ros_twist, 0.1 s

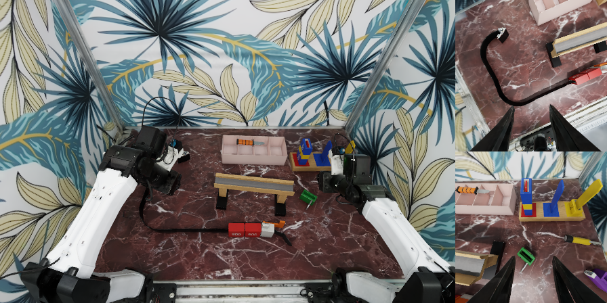R 336 -306 169, 70 1 -72, 1 -100 0, 53. L 267 221 246, 35 -16 -92, -43 -90 -1, 52. Camera -116 55 865, 63 -1 -77, -1 -100 1

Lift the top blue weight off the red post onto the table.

right_twist: {linear: {x: 0.112, y: 0.015, z: -0.058}, angular: {x: 0.01, y: -0.56, z: -0.02}}
right_gripper: {position: 0.052}
left_twist: {linear: {x: 0.000, y: 0.000, z: 0.000}, angular: {x: 0.00, y: 0.00, z: 0.00}}
left_gripper: {position: 0.052}
